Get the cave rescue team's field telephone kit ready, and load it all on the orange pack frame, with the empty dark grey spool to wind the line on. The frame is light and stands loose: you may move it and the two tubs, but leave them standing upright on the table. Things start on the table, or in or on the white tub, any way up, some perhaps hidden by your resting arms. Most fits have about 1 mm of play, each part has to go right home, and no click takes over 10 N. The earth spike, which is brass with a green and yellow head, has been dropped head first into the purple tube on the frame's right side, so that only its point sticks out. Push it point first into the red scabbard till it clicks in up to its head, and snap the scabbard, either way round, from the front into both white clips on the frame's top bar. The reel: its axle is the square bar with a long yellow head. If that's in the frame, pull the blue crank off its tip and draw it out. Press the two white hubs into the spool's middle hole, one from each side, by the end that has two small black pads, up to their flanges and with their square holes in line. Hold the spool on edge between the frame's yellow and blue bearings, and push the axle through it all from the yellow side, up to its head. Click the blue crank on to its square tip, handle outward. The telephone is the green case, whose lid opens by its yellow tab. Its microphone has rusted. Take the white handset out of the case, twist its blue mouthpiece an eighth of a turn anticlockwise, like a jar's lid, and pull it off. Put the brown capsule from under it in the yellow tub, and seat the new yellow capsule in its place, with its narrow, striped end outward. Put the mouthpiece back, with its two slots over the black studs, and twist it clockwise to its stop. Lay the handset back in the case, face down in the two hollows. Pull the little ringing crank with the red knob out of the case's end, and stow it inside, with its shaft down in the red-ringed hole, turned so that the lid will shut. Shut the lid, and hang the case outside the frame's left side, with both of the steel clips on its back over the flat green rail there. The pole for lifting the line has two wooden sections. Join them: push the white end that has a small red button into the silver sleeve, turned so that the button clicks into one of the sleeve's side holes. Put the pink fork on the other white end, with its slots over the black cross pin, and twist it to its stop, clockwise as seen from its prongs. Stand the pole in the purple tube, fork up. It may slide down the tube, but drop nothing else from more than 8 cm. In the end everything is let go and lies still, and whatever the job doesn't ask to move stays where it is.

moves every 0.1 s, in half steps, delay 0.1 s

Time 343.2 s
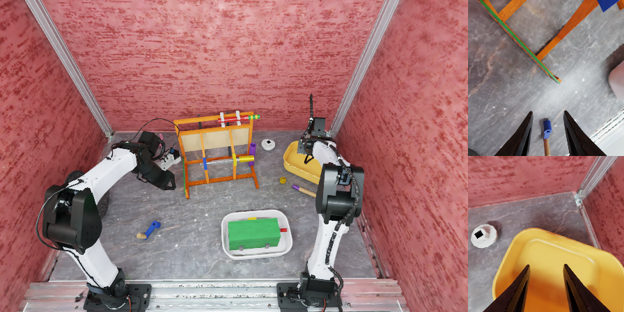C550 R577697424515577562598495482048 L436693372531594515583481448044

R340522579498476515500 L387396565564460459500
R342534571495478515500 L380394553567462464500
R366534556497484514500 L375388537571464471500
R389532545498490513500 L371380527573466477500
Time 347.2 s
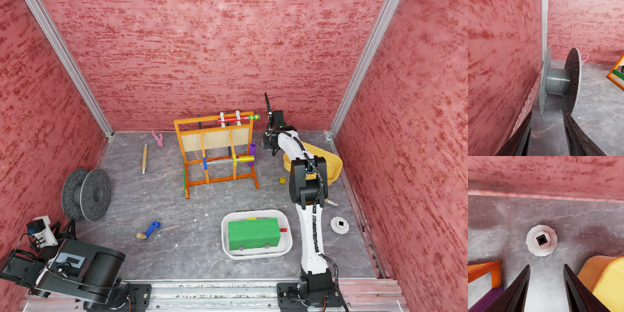C550 R544707436502583555600494505048 L360688333486520597599496515044

R483484527512506516500 L496488500
R484482528512506516500 L496490500
R484482528512506516500 L496490500
R484492535514508515500 L490490511500502504507
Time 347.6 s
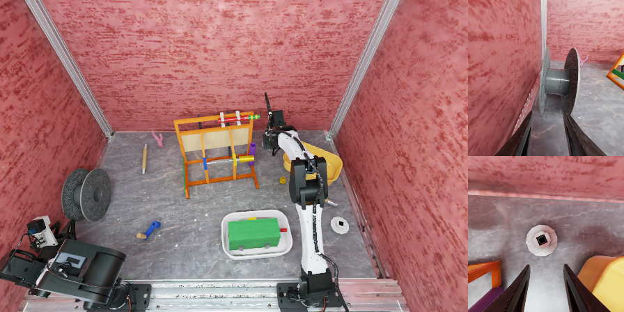C550 R544707436502583555600494505048 L360688333486519597599497515044

R483498541514508515500 L484490519501504506507
R483504545517508516500 L480490524501504506500
R482498544517508516500 L482488520501502506500
R481492545517508516500 L478482518501500509500
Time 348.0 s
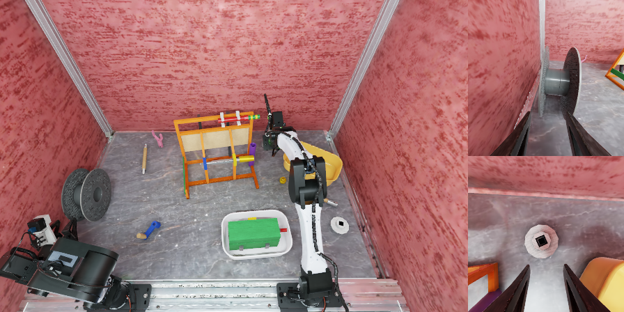C550 R544709437503584555600494505048 L359689335489519598599497512050

R482490546518508515500 L477484516500500507500
R481490549519508516500 L475488520499500506500
R480492548519508516500 L475492520499498506500
R480492548519508516500 L477492519497498507500
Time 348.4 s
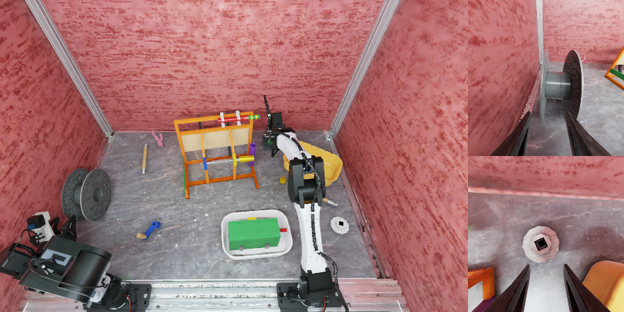C550 R544712438503584555600493504048 L358688337491518598600499509050

R480484548519508516500 L478492514499496506500
R481478545519508516500 L480490510499496506500
R480474540519508516500 L483492506498496504500
R481474538518508517500 L485494507
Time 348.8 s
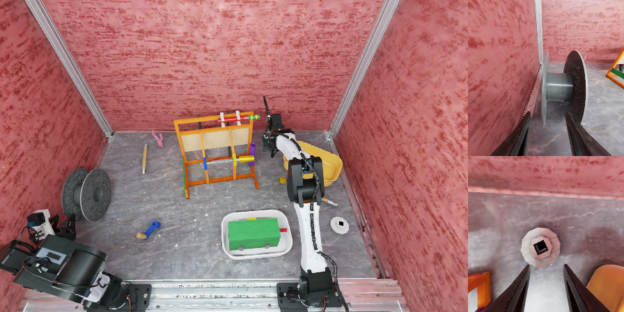C550 R544713439503583555600493504048 L357687339492518598600500509050

R481476538518508517500 L485494507
R481476538518508517500 L487496506
R481476538518508517500 L487496506
R481476538518508517500 L487496506
R481476538518508517500 L489498505
